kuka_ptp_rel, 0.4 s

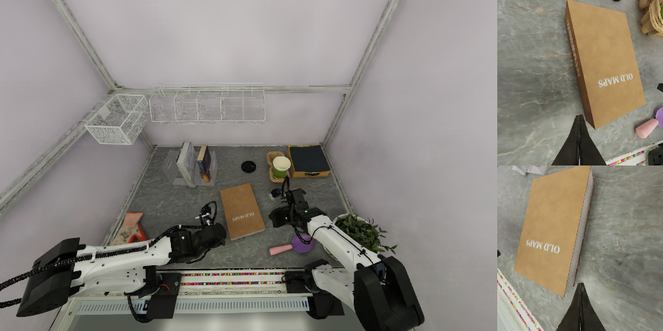R joints 17 68 32 -25 -23 1, 238 -163 70, 32 51 -80, 43 -83 -36, 0. L joints -67 74 37 -22 -24 -69, 177 61 74, 55 -26 -80, 5 -94 34, 0. Camera -50 -64 793, 63 0 -78, -1 -100 -1

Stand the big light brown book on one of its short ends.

R: PTP_REL {A1 4.80, A2 5.20, A3 -6.36, A4 12.92, A5 2.31, A6 4.05}
L: PTP_REL {A1 -0.14, A2 9.00, A3 -2.40, A4 11.14, A5 -0.07, A6 -0.23}
